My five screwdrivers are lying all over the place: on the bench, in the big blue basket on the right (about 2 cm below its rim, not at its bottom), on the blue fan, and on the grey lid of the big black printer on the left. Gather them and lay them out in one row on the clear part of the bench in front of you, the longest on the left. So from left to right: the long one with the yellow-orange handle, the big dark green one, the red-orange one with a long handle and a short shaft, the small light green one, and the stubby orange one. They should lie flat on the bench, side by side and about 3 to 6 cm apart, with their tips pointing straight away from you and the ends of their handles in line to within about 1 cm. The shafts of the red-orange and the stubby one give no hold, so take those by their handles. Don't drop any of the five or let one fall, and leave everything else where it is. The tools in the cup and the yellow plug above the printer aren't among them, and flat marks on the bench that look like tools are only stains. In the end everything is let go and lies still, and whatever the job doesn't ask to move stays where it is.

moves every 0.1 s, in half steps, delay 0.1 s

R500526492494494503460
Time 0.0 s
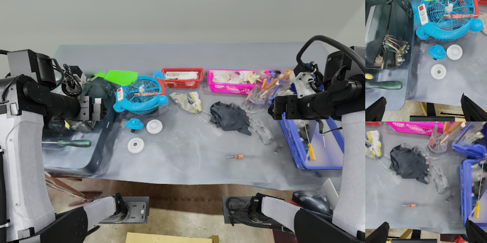C561 R579608319501589546600498502092 L426608318500588547600499502092

R502550482490488504460
R487586474486458505475
R474602469487430507493
R459618467488400505500
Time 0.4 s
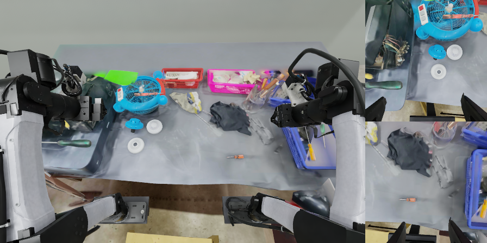C561 R579621316495593536599501511048 L426608318500588547600499502092

R450624470493380507500
R446628468497366506500
R448630469498360504500
R455630471501358499500
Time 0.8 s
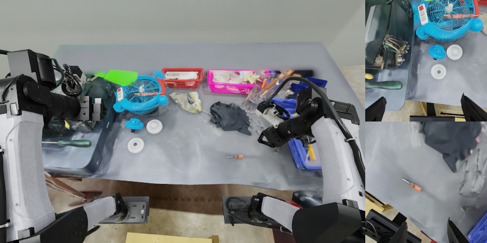C561 R572644309476596516579509561047 L426608318500588547600499502092

R459626473506360497500
R472602485513376493500
R486582494517390489500
R497544500514426492500
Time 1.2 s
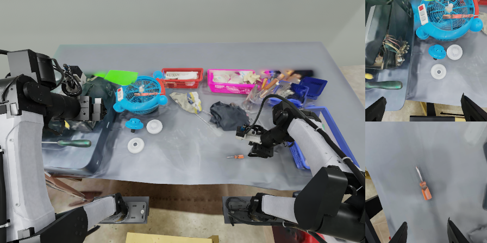C561 R566663305472596500531509595047 L426608318500588547600499502092

R500520497507456496500
R501504499504478499500
R500502500503488500500
R497502500501492499500
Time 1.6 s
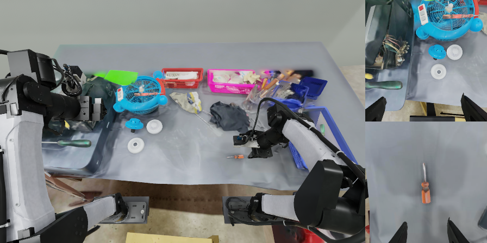C561 R566669304475597498502503600047 L426608318500588547600499502092

hold
hold
hold
hold
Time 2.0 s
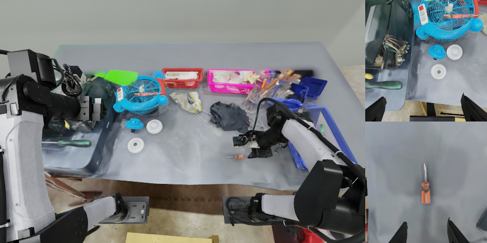C561 R566669304476597498500502600047 L426608318500588547600499502092

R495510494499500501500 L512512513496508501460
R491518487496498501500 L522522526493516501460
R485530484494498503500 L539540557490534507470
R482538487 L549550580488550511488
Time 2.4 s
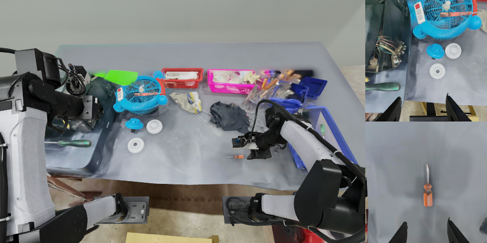C561 R565671303476597497498503600047 L428611320502590544600499498050

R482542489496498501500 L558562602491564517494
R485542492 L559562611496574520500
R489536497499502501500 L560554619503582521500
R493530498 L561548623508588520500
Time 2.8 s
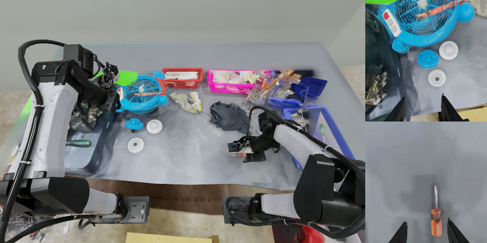C561 R563678302476597496494503600047 L437624336509594534594504467041

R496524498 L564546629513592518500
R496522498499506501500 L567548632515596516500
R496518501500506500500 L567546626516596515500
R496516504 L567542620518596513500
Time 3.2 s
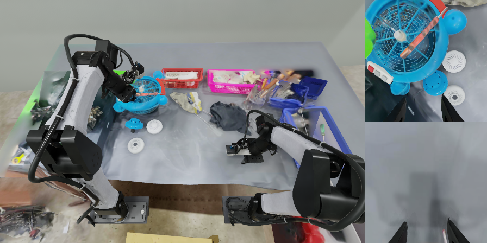C561 R562683302476597497494502600047 L446636356514595529570511430041

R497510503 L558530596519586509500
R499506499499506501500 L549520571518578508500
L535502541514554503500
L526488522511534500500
